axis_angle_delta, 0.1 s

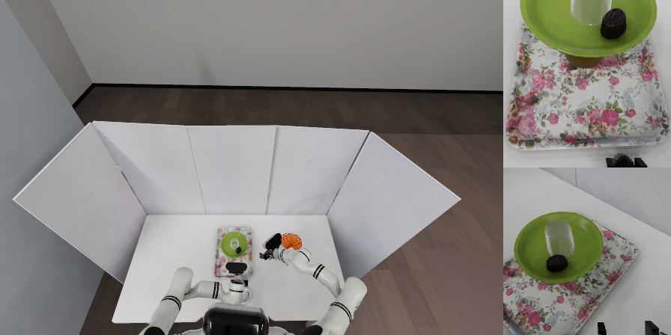R 437 -136 138, 42 40 -82, 68 -74 -1, 46. L 313 -4 44, 37 -2 -93, -3 -100 1, 25. Camera -51 -27 1339, 67 -2 -74, 0 -100 3

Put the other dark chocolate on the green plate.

right position: 0.0 0.0 0.0; rotation: -0.82 -0.51 0.25 0.1; gripper: 4.7
left position: 0.2 0.2 2.2; rotation: 0.73 -0.41 0.56 0.5; gripper: 1.6
